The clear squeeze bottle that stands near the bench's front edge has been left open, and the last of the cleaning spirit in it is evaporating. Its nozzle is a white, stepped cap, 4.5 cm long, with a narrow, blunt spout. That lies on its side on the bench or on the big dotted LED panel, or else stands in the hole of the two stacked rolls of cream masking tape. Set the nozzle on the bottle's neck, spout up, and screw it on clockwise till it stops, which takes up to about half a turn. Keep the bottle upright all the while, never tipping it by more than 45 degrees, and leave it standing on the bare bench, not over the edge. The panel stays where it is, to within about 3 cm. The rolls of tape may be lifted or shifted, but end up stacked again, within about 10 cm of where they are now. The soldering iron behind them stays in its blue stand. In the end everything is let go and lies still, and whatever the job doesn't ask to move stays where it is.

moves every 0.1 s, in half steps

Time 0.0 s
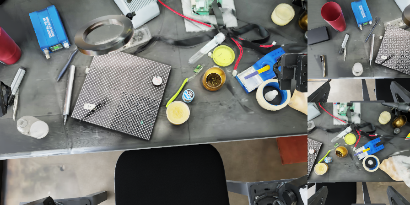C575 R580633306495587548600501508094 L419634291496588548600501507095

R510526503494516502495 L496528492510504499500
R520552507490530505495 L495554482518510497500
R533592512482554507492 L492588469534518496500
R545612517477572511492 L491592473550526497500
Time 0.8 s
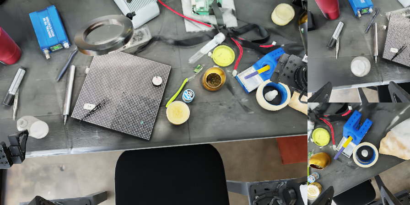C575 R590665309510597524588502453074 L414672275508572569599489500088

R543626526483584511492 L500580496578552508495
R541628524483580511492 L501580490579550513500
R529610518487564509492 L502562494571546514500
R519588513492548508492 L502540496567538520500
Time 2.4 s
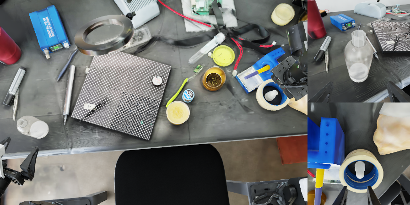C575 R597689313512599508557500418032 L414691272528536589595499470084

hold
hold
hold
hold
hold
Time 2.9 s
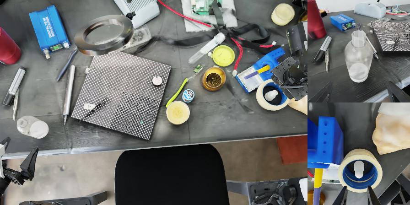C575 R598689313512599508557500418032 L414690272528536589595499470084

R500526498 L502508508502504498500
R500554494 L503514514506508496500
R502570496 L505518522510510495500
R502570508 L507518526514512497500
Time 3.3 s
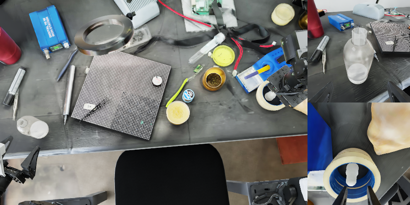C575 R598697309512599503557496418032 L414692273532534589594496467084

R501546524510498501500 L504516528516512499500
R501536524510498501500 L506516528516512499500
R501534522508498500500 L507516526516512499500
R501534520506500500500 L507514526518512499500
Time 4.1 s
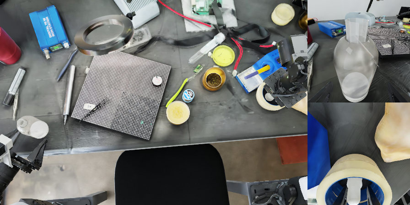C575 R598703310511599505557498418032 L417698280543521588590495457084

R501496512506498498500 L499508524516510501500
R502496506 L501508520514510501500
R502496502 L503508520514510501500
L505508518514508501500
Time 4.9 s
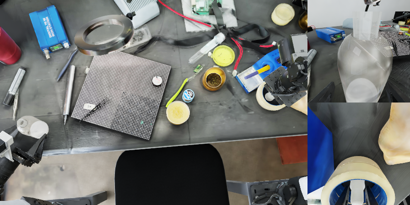C575 R598703312512599507557499418027 L416700284548513587587499452080

R500498500500500500490 L508504502502504498490
R500498500500500500490 L508504500502504500490
R500498498500500500490 L508504500502502500490
R500498498500500500491 L504502500502502500490
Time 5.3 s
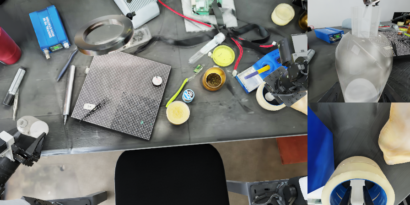C575 R598702312512599508557500418018 L417700284549512586587499451062

R500498500500500500491 L504500500502500500490
R500500498500500500495 L502500500500500500490
R500502498498500500495 L500500500500500500490
R500502498498500500495 L500500500498500500490
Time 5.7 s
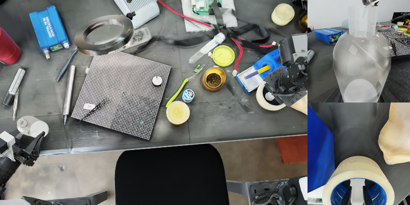C575 R598702312512599508557500418018 L417700284549511586587500450051

R500502498498500500505 L500500500498500500490
L500500500498500500490
L500500500498500500495
L500500500500500500495
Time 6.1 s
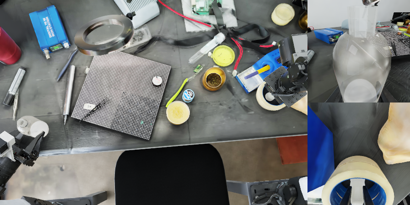C575 R598702312512599508557500418018 L417700284549511586587499450050

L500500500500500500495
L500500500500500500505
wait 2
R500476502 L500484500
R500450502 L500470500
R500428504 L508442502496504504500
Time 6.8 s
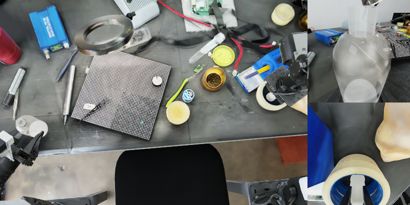C575 R598699312512599506557498418018 L417697285549511586587500450050

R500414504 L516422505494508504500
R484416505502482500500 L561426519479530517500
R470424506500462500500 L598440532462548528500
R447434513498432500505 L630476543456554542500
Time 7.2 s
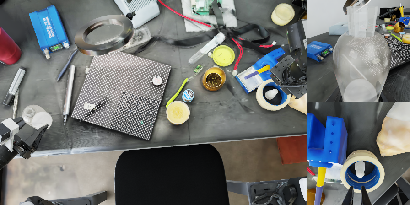C575 R596687315511599509565499424012 L430684289565523573573510432050

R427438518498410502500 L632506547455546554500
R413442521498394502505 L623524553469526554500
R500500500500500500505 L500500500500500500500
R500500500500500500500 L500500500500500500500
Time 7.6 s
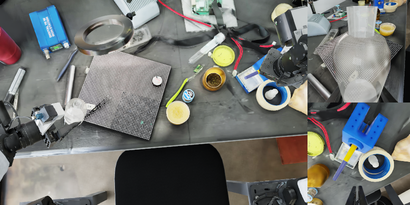C575 R588681317509599513586499449005 L447684291573542554556509417050

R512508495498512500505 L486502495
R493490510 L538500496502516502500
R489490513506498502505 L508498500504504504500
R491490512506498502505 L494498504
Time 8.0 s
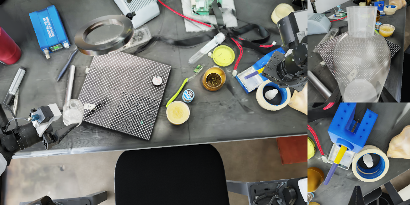C575 R590682316510599511584497446000 L449685290576541551553507415050

R491492512506498502500 L494498504
R491492512506498502500 L492500504
R491492512 L494500504
R494494508 L494500506
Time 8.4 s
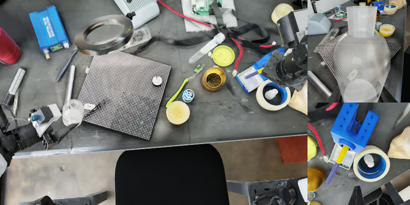C575 R589681316510599512584498446000 L449684290575541551553508415050

R496496506 L494500504
R498498502 L494500504
L496500502
hold
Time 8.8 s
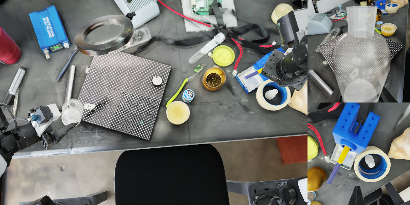C575 R589681317510599512584499446000 L449684291575542552553509416050

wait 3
R508506494500514502531
R519514489500528502531
R535528480498550502518
R548544471496566504500
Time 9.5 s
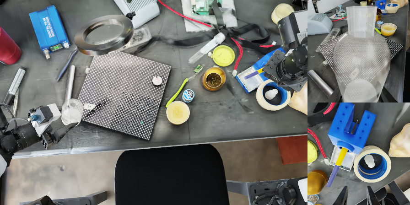C575 R591683316510599512578500437031 L449684291574542552553509416050

R550550473496564504500
R539550478498556502500
R523532487500536502500
R512520493500522500500
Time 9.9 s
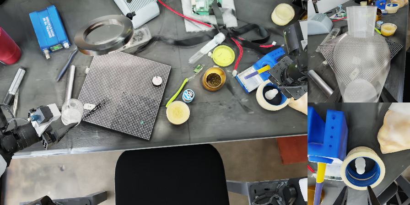C575 R596688313511599508562500421031 L449684291574542552554509416050

R510510497500514500500
R510510493498512500500
R511510491498510500500
R511510489496508500500
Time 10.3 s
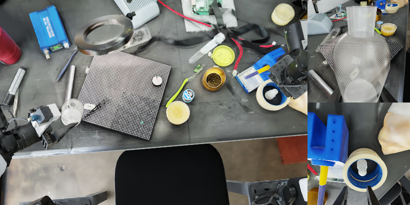C575 R596689314511599509559501419031 L449684291574542552554509416050

R509508488496506500500
R504504492
R502504494
R500502496
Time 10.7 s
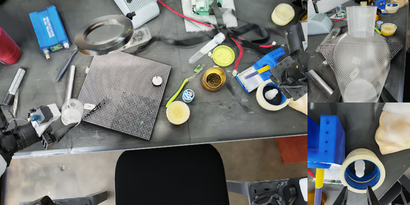C575 R597690313511599508557501418031 L449684291574542552553509416050

hold
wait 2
R502526498
R506550496
R508566498
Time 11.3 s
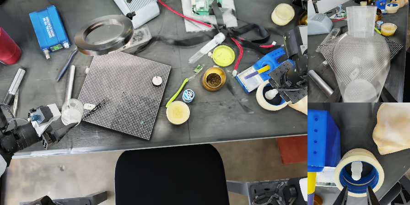C575 R597692312511599507557499418031 L449684291574542552553509416050

R506568508
R501554518
R499538520
R501536512
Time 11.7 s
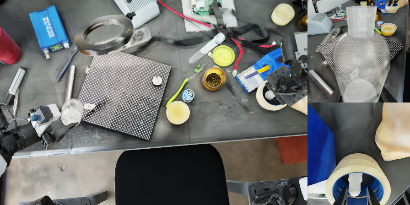C575 R598700312511599507556500417031 L449684291574542552553509416050

R501520510
R499510510
R500510508
R500510506500496498494
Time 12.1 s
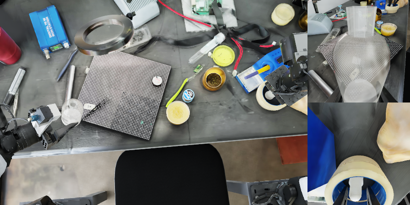C575 R598701312511599508556501417031 L449684291574542552553509416050

R500510504500496498494
R500508502498496498488
R500506500498498500488
R500502500498498500489
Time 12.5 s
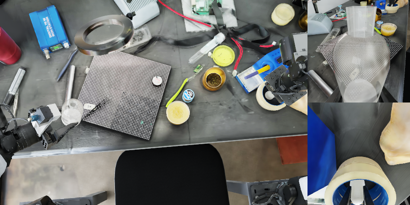C575 R598702313511599508557501418019 L449684291574542552553509416050

R500502500500498500490
R500502500500500500490
R500502500500500500494
R500502500498500500494
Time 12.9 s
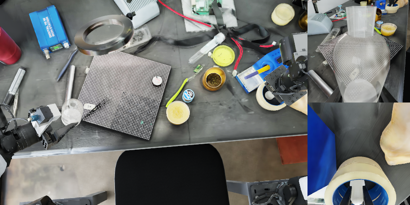C575 R598702313511599508557501418018 L449684291574542552553509416050

R500502498498500500494
R500502500498500500504
hold
hold
hold
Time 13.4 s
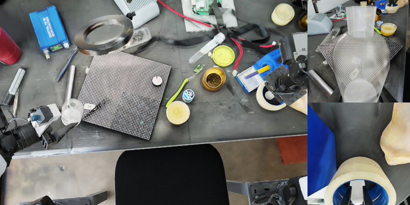C575 R598702313511599508557500418018 L449684291574542552553509416050

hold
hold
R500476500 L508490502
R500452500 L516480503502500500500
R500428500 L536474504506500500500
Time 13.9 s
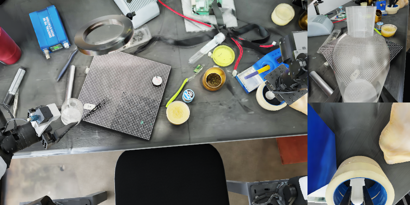C575 R598700313511599506557499418018 L449682291574541553553511416050

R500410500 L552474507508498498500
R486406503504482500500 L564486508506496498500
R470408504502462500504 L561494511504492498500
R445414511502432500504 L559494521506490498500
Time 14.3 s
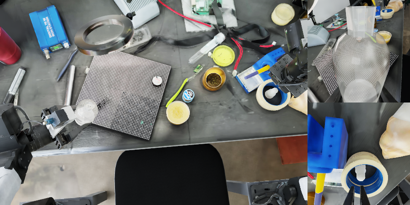C575 R596690316511599508565499424009 L461679290576539552550516415050

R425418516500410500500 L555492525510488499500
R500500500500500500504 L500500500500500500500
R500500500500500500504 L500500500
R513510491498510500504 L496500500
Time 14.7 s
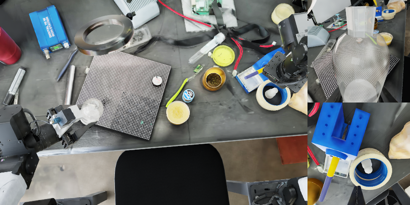C575 R592687317510599509576498435001 L463679291575539553552515416050

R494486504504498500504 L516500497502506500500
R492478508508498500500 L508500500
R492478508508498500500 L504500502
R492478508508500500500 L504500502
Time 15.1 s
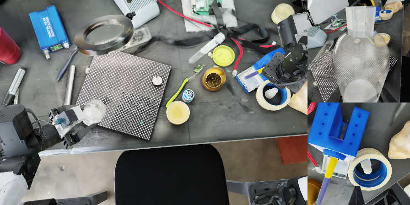C575 R592688317510599507576497435000 L464679290576539552550515415050

R494478508508500500500 L504500502
R496480508508500500500 L504500502
R498482506506500500500
R500484504
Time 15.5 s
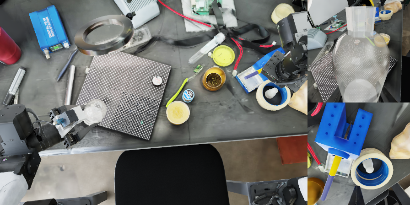C575 R592687318510599509577499436000 L465679290577538552549517415050

R500490502
R502496498
R502500496 L500504498
R500502496 L500504498
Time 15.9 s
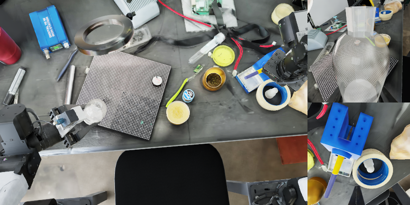C575 R592685318510599511577500436000 L465679290577538552549517415050

R500502496 L500504498
L500504498
L500504498
hold
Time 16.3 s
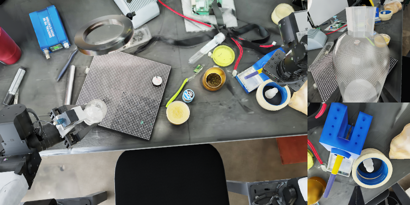C575 R592685318510599510577499436000 L465679290577538551549517414050

hold
hold
hold
R504506496502492500532
R509510490502484500532
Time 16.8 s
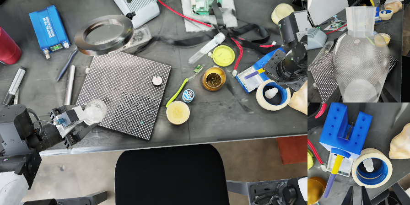C575 R592686317510599510577499436023 L465679290577538552549516415050

R517518485504472498518
R523524485506462498500
R525528489508454498500
R526528493510452499500
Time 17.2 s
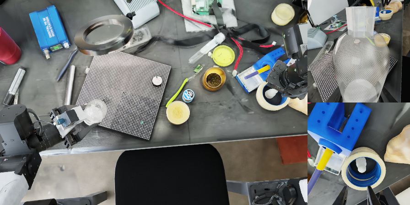C575 R595689312510599512586498450032 L465679290577538552549516415050

R518526499512456499500
R512524503510462501500
R505516510508474502500
R501510514508482504500
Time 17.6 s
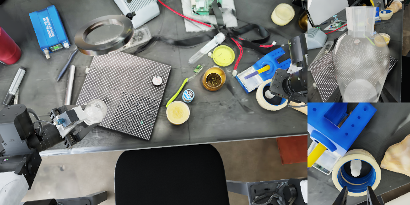C575 R597692311509598516593497464032 L465679290577538552549516415050

R499506512506490504500
R498506508504494504500
R498506506502496504500
R498506504502496504500
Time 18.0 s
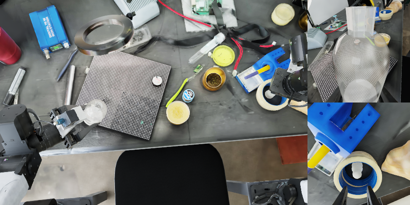C575 R597692312508598518594498466032 L465679290577538552549516415050

R500506502
R500506500
hold
hold
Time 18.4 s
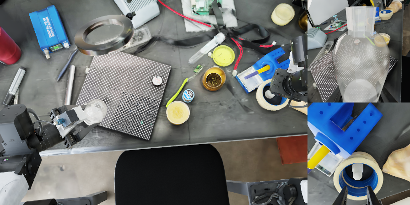C575 R597692312507598519595500467032 L465679290577538552549516415050

hold
hold
hold
R502514502
R502528506500498500500
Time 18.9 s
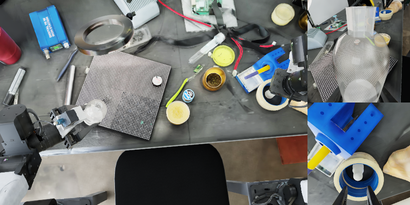C575 R597693312507598519595500468032 L465679290577538552549516415050

R504540508500496500500
R503548512
R503552512498494500500
R501550514
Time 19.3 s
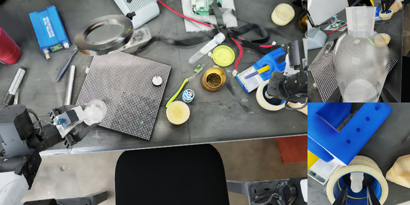C575 R598699313506598518595500469032 L465679290577538552549516415050

R499540512
R499530510
R500524508
R500522506
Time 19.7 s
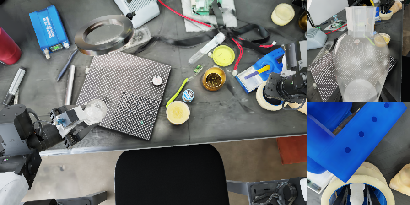C575 R598703314506598520596500470032 L465679290577538552549516415050

R502524504
R502526502
R500520500
R500516500
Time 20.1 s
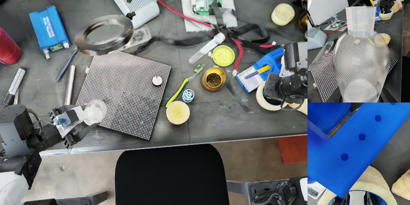C575 R598705314506598520596500470032 L465679290577538552549516415050

R500512500
R500512500
R500512500498500500495
R500512500498500500495
R500510500498500500492
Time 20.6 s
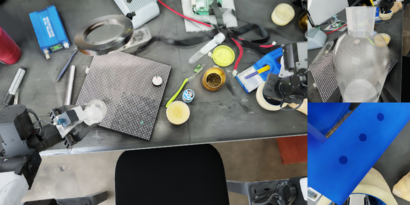C575 R598706315506598519596500470026 L465679290577538552549516415050

R500506500498500500492
R500502500500500500492
R500502500500500500492
R500502500500500500495
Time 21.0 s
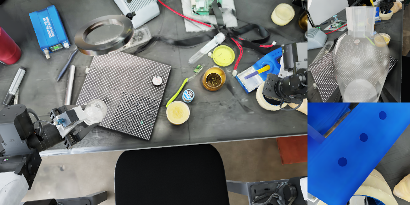C575 R598706315506598519596500470024 L465679290577538552549516415050

R500502500500500500506
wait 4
R500494500
R500486498
R500480498
R498472498
R498466496
R498458498
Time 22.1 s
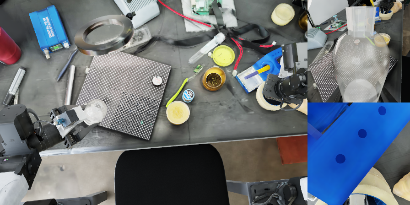C575 R598706314506598518596499470024 L465679290577538552549516415050

R498458502
R498462506
R498468504
R498470504
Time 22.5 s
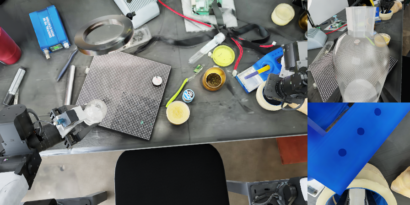C575 R598705313506598517596499470024 L465679290577538552549516415050

R498470504
R498470504
R498474506
R498484504
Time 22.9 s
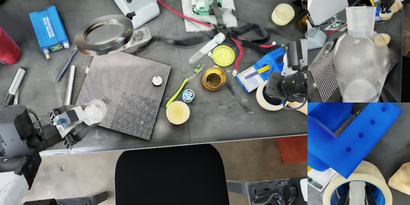C575 R598702314506598519596500470024 L465679290577538552549516415050

R500496500
hold
hold
hold
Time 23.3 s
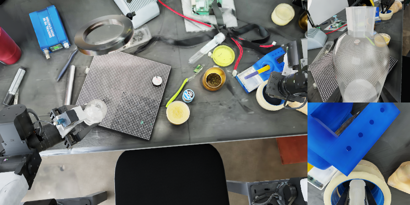C575 R598701314506598519596500470024 L465679290577538552549516415050

hold
R500476500 L508500502
R500452500 L518502505504498500500
R500428502 L530504508506496498500
R500420498 L535504512508494498500
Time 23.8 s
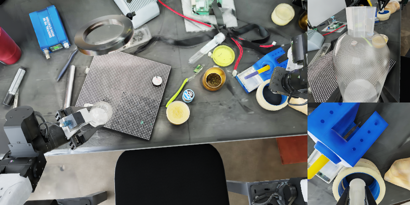C575 R598693316506598521596501471024 L469680289578538550547517414050

R481428485500482498500 L535498520510490499500
R463440474498466496500 L534494528514488499500
R432446466502436492500 L532496530512486499500
R410446467509412490500 L532498532512484499500
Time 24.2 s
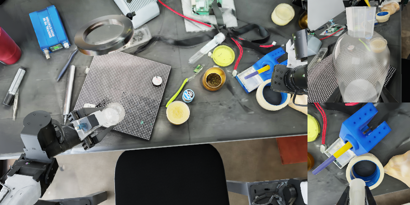C575 R591682314503597525599500489024 L477681290578536552547521414050

R398448468513398489500 L532496534514484499500
R396450470515392489500 L532494534516484499500
R395456472517390489500 L532494534516484499500
R393458474519390489500 L532490534516484499500
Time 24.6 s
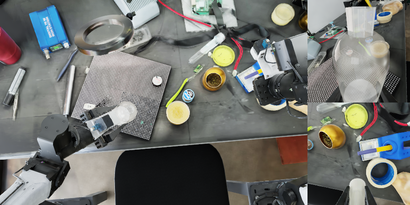C575 R574674309492595532591493541024 L484683291577534555549525416050

R393458476519390491500 L532490534516484497500
R389456478521388491500 L532490532516484497500
R389456478521388491500 L532488534518484497500
R387460474521386491500 L534486534518484497500
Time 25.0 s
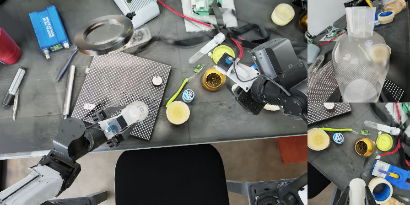C575 R557666305478591534555483582024 L491685292575533557550529418050

R387468474519386489500 L526482534518484495500
R387474472517386489500 L522476535516484495500
R388476470517386489500 L510470535516486493500
R388474468519386489500 L504468532514488493500
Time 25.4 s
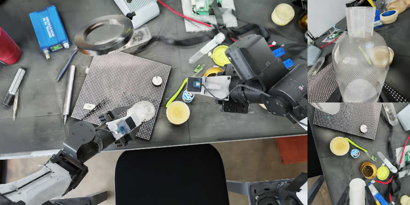C575 R541661302467590528509474596024 L495686293573531561552532421050

R388476464519384489500 L500472528510490495500
R388478462517384489500 L501478522508492494500
R392480460517384489500 L503480520506494496500
R394482458515384487500 L503480518506496496500
